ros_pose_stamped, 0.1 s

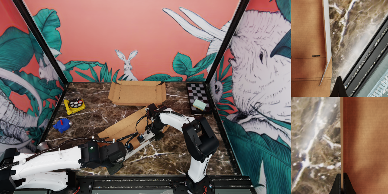R 233 -96 40, -18 26 -95, 82 57 0, 3. L 92 66 93, 18 -28 -94, -84 -54 0, 0. Camera -126 -58 870, 64 -1 -77, -1 -100 0
right_pose: {position: {x: 0.2333, y: -0.0958, z: 0.0398}, orientation: {x: -0.457, y: -0.875, z: -0.076, w: 0.141}}
right_gripper: {position: 0.0026}
left_pose: {position: {x: 0.0920, y: 0.0661, z: 0.0930}, orientation: {x: 0.866, y: -0.472, z: 0.146, w: 0.082}}
left_gripper: {position: 0.0000}

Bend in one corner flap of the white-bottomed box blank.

right_pose: {position: {x: 0.2371, y: -0.0930, z: 0.0388}, orientation: {x: -0.454, y: -0.876, z: -0.084, w: 0.139}}
right_gripper: {position: 0.0000}
left_pose: {position: {x: 0.0918, y: 0.0713, z: 0.0711}, orientation: {x: 0.878, y: -0.447, z: 0.154, w: 0.079}}
